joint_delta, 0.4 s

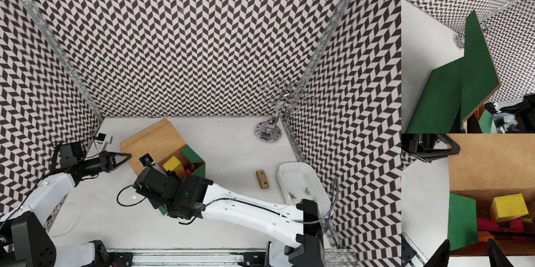R joints 71 95 90 -44 22 23, 205 93 238, 54 46 -71, 64 -76 0, 46. L joints 17 79 48 -16 79 -16, 321 230 216, 40 -91 -14, -36 -30 89, 4. Camera -42 -53 797, 64 0 -77, 0 -100 -1

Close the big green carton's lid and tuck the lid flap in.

R498516577323508775481 L474411511435424637496
